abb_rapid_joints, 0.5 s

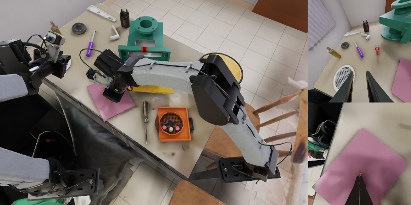R joints 55 141 114 -35 -6 -10, 323 175 26, 19 44 -88, 92 -40 0, 3. L joints 13 93 43 22 28 34, 438 333 136, 86 -28 -42, -43 -85 -31, 30. Camera -26 46 605, 46 -7 -89, -8 -100 4
T_ROB_R: MoveAbsJ [54.8,140.9,113.9,-35.2,-5.7,-10.2], vmax, fine, tool0;
T_ROB_R: g_MoveTo 2.7;
T_ROB_L: MoveAbsJ [12.9,92.9,42.6,21.6,27.7,34.4], vmax, fine, tool0;
T_ROB_L: g_MoveTo 29.7;

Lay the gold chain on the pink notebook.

T_ROB_R: MoveAbsJ [54.8,141.1,114.3,-35.8,-5.4,-10.2], vmax, fine, tool0;
T_ROB_R: g_MoveTo 24.4;
